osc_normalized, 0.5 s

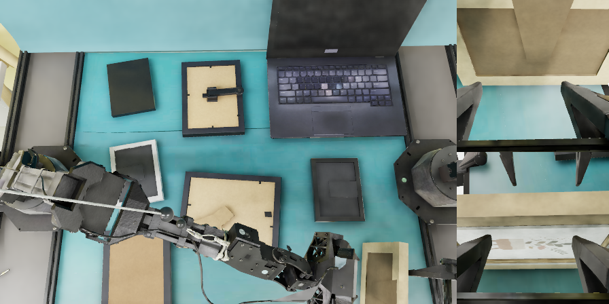R -238 -307 115, 15 89 -43, 98 -18 -2, 65. L -207 -216 103, -16 -86 -49, -98 18 1, 65. Camera -161 32 830, 29 0 -96, -2 -100 0

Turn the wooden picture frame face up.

[0.032, 0.161, -0.038, -0.037, -0.001, -0.018, -1.00, -0.001, 0.000, -0.006, -0.008, 0.014, 0.001, -1.00]
